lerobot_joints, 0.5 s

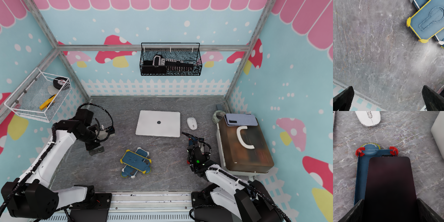R joints 27 61 14 -7 29 29, 245 -272 43, 67 -20 -71, -22 -97 6, 75. L joints -4 72 66 -69 4 62, 249 276 177, 23 -9 -97, -89 -41 -17, 100. Camera -115 -71 896, 63 -1 -78, -1 -100 1
{"right_j1.pos": 27.0, "right_j2.pos": 60.9, "right_j3.pos": 13.7, "right_j4.pos": -6.6, "right_j5.pos": 28.7, "right_j6.pos": 28.5, "right_grip.pos": 75, "left_j1.pos": -4.1, "left_j2.pos": 72.1, "left_j3.pos": 65.7, "left_j4.pos": -69.4, "left_j5.pos": 4.2, "left_j6.pos": 61.8, "left_grip.pos": 100}

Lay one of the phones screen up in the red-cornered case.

{"right_j1.pos": 27.0, "right_j2.pos": 67.7, "right_j3.pos": 10.1, "right_j4.pos": 13.0, "right_j5.pos": 27.3, "right_j6.pos": 25.5, "right_grip.pos": 65, "left_j1.pos": -4.1, "left_j2.pos": 72.1, "left_j3.pos": 65.7, "left_j4.pos": -69.4, "left_j5.pos": 4.2, "left_j6.pos": 61.8, "left_grip.pos": 100}
